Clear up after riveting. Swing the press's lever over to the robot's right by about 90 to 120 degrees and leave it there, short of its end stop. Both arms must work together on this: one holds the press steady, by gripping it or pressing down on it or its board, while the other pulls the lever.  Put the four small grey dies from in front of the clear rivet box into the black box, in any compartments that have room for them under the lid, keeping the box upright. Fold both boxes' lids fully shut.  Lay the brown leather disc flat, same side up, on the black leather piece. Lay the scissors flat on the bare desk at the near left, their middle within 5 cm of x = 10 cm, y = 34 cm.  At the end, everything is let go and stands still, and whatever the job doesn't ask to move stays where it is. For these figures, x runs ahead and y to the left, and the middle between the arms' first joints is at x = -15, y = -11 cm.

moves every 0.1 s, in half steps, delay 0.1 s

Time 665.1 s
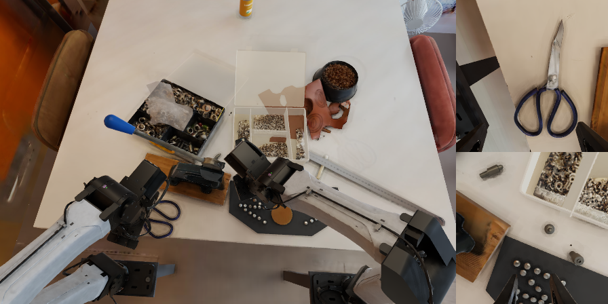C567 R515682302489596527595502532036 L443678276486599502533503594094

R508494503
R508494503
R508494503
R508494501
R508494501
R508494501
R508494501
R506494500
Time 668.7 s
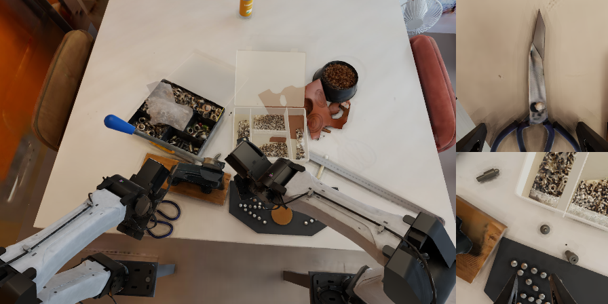C567 R516681302491595529595500530036 L442693282487599503541503591094

L496510498
L494510496
L494510494
L494510494
L494510494
L494510494
L494510494
L496510494
L496510494
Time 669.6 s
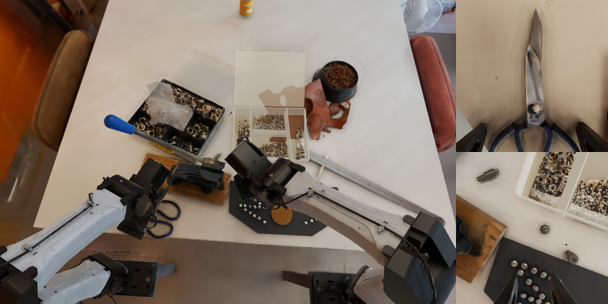C567 R516681302491595529595500530036 L443693283487599504541502591094

L496510494500500500493
L496510494500500500493
L493510492498500502486
L493508490496500502486
L493508490496500502486
L493508490496500502486
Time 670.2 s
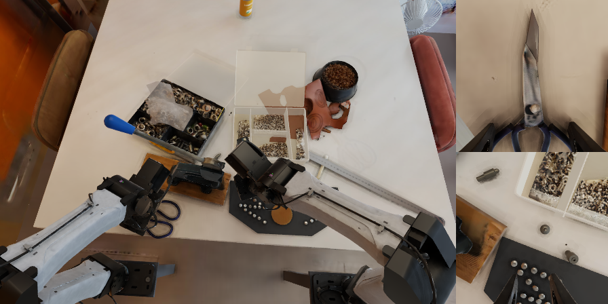C567 R516681302491595529595500530036 L443694283488599505541501591073

L493508490496500500486
L493508490496500500486
L495508490496500500486
L495508490496500500493
L495508490496500500493
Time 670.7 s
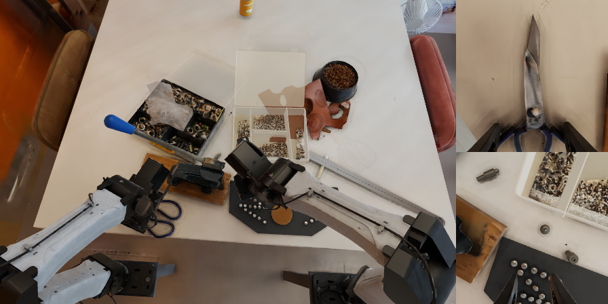C567 R516681302491595529595500530036 L443694283487599505542501591066

L495508490496500500493
L495508490
L495508490
L495508490
L495508490
L495508490
L495508490
L495508490
L485474491496510500490
L475440492496522500490
L452428502498534500490
L439428517500542500490
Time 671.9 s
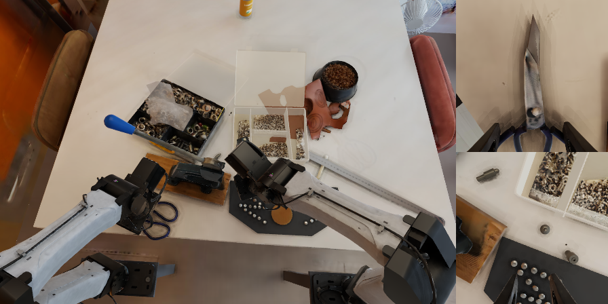C567 R516681302491595529595500530036 L440690283487599504545503589066

L445450514500538500490
L441472515496542502490
L438482523498544500490
L429484536502544498490
L429484546506546498490
